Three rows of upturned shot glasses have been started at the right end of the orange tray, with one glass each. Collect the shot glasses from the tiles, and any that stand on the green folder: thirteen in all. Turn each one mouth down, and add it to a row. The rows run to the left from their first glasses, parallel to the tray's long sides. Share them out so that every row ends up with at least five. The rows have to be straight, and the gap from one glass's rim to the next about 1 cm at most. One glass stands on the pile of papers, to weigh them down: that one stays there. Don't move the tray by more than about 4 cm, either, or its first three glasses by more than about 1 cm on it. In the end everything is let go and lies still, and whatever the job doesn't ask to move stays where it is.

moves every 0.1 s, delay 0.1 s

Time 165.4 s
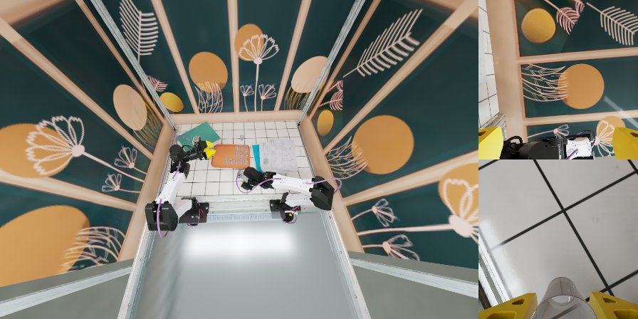C561 R502716324446581523545505589031 L461657355593497535500400492068

R506477501489505522490
R503474503490504524490
R500470506491503526490
R498469508492502528490
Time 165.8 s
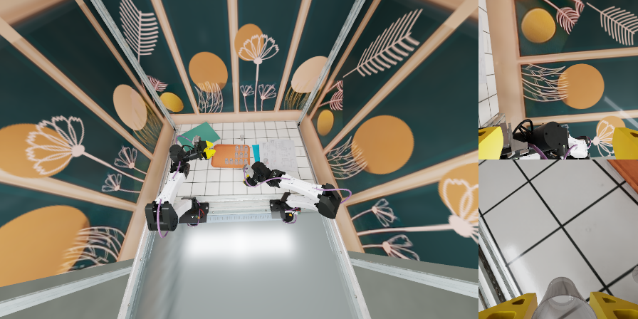C561 R505708327434572521551523583031 L461657355593497535500400492068

R497469509492502528490
R497468510493502529490
R497467511494502529490
R498465513495502530490
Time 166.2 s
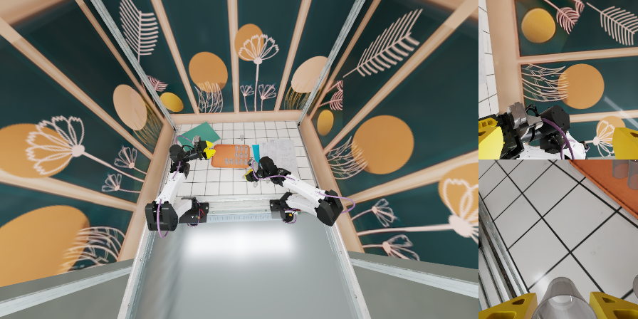C561 R506701332420557521550543575031 L461657355593497535500400492068

R498465514495501530490
R498464515496501530490
R498465516496501530490
R499467517496502529490
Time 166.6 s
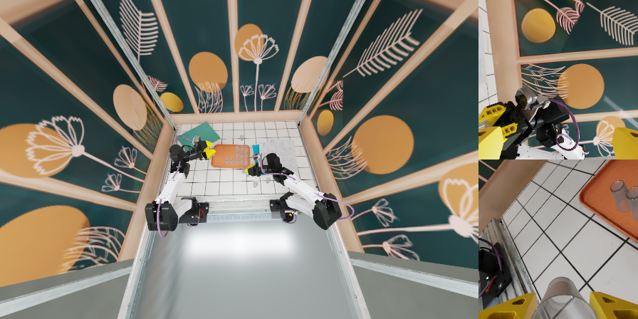C561 R507694338411540523544559568031 L461657355593497535500400492068

R499469518496502529490 L512508500500499500500
R500467519497503529490 L524516500501498500500
R500467518498503528490 L534524501501497499500
R501466516500503526490 L536526504502495499500
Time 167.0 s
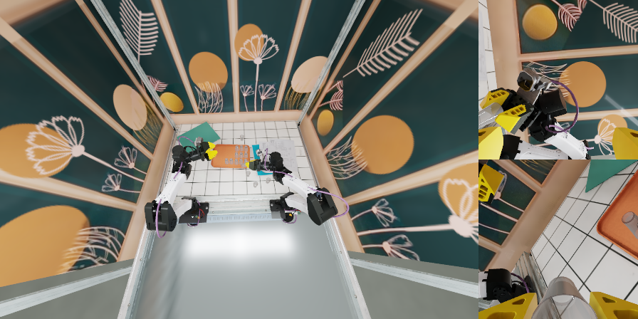C561 R507688346405517527530576557031 L466660354594498533500400493068

R501468512502503523490 L530520509504492498500
R500469511502503522490 L529516510505491498500
R499471512501503522490 L531514510507490497500
R499475512501504520490 L530512509507491497500
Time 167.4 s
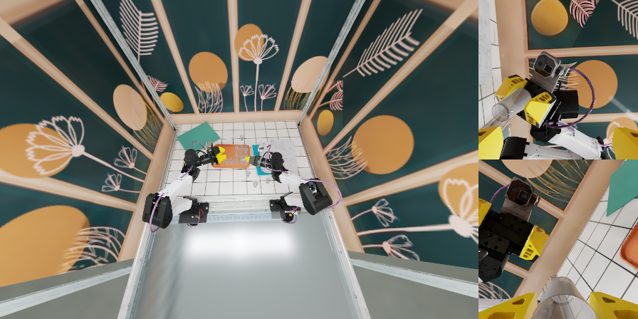C561 R506682352405500530516584552031 L478670353594499534501400496068

R496477509501505520490 L529510509507491497500
R495476506503506519490 L526504509507491496500
R494477502503506516490 L521498507507492496500
R499479500504505512490 L518496506506494497500
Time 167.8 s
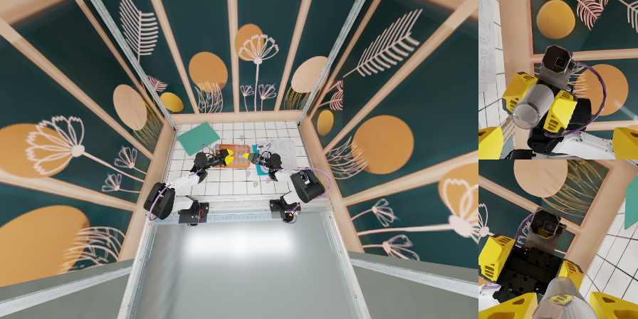C561 R504680356406488533505589546031 L488677354593500537502400495068

R503481500505505509490 L515494506505497497500
R505486500505504506490 L514493505504499497500
R504491499505504505490 L513491504504500497500
R503492499504503504490 L513485503505500497500
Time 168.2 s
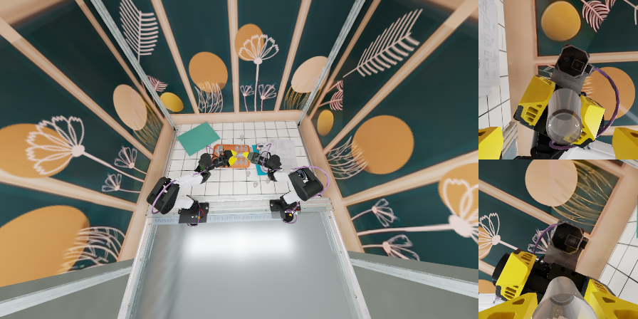C561 R503677357408482535501588547031 L492681355592501538503400496068

R503494499504503503490 L513482503505501496500
R503495498503502502490 L512482503505500496500
R502498497502501501490 L512486503504500497500
R501500497 L512486502504501497500
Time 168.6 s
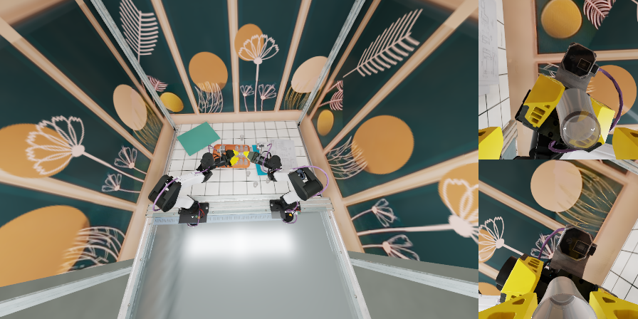C561 R504675357409479536499587549031 L495680355593501537503400496068

R501501498 L512486502504501497500
L509486503504500497500
L507486502504500497500
L505486502504499497500
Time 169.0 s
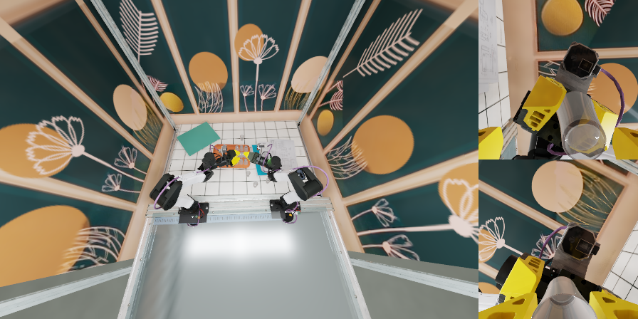C561 R504676356409478536499587549031 L497681355594501535503400496068

L505486502504499497500
L504486502504499497500
L504486502504499497500
L503488502504499497500
L502492502503500498500
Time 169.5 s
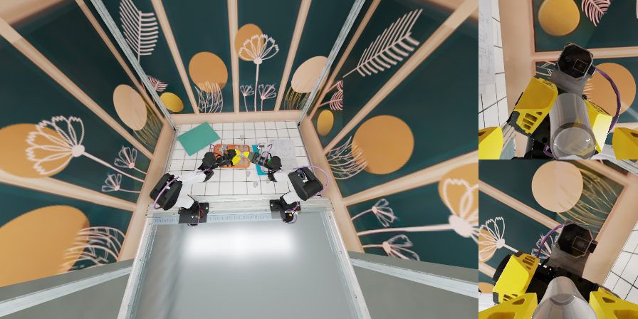C561 R504676356409478536499587549031 L498679355594500535502400494068

L501496501
L501498500
hold
hold
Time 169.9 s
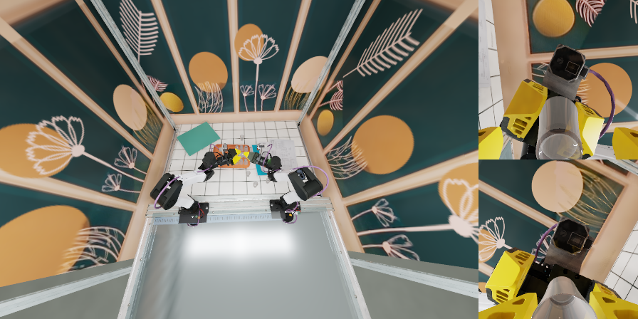C561 R504676356409478536499587549031 L499677356593498536501400492068

hold
hold
L500500500500500500460
L500500500500500500460
L500500500500500500460
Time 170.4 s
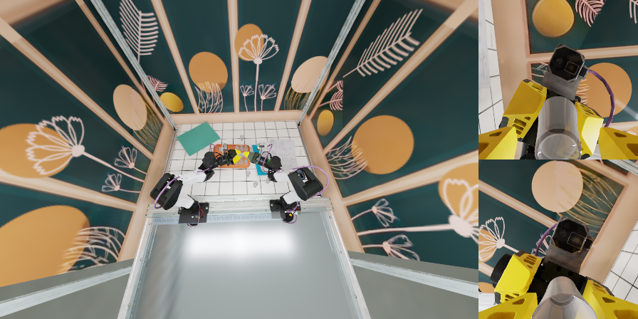C561 R504676356409478536499587549031 L499677356593498536501400492040

L500500500500500500481
L500500500500500500486
L500500500500500500486
L500500500500500500486
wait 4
R500500500500500500522
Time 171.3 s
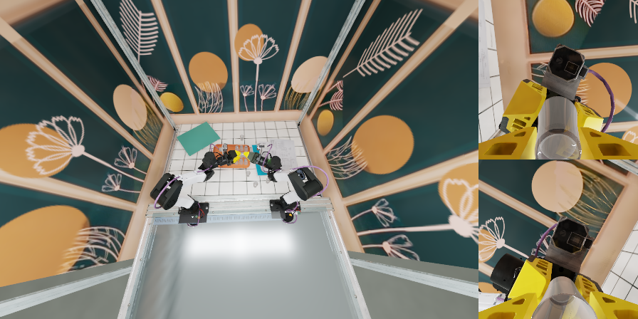C561 R504676356409478536499587549031 L499677356593498536501400492025

R500500500500500500522
R500500500500500500516
hold
hold
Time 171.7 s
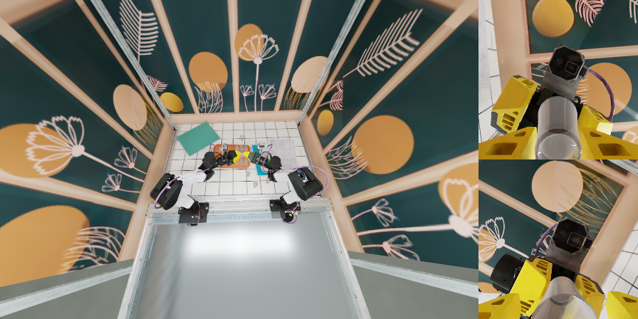C561 R504676356409478536499587549051 L499677356593498536501400492025

hold
R506501499501501496500 L494501501503502504490
R513502499501501492500 L488502503506505508490
R521505496501502486500 L482504507510508513490
R524512496500502482500 L478509509511511517490
R523520492499501479500 L479515510511514521490
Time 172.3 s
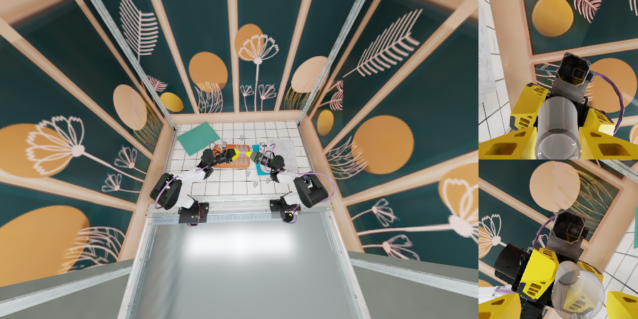C561 R507673356409481537504585552051 L497676358594499534504401485025

R521528491496500477500 L482518507511517522490
R520534490494500476500 L486522507510518523490
R520534489493500476500 L487530508508518523490
R520530488494500476500 L488536508506518524490
